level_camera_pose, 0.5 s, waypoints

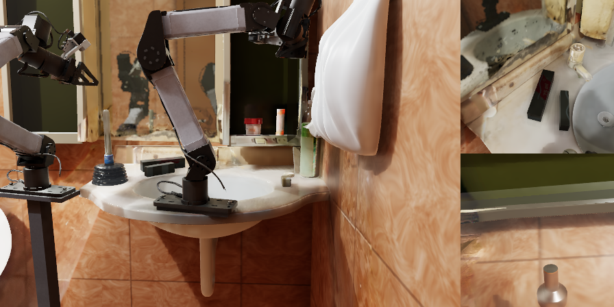R 179 -76 1114, 26 10 96, 9 -99 8, 52. L -416 27 1202, 66 43 61, 68 1 -74, 59. Camera 331, 0 20 98, 100 0 0
R545481528526510596509401508052 L396507551566543561568501426059

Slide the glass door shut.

R547479534516509598502400509052 L396507551566543561568501426060
